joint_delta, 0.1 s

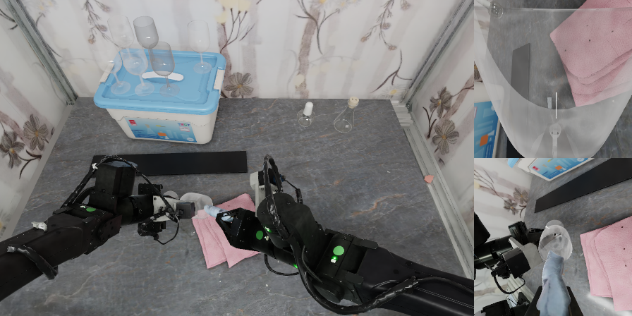R joints 56 76 43 3 1 61, 229 28 171, 50 71 -50, 16 -64 -75, 21. L joints -16 80 35 -4 24 76, 309 150 82, 47 -55 -69, -83 -1 -56, 6. Camera -6 -2 712, 58 2 -81, 2 -100 -1

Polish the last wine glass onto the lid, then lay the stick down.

R498525514502495495479 L459480517501497498494
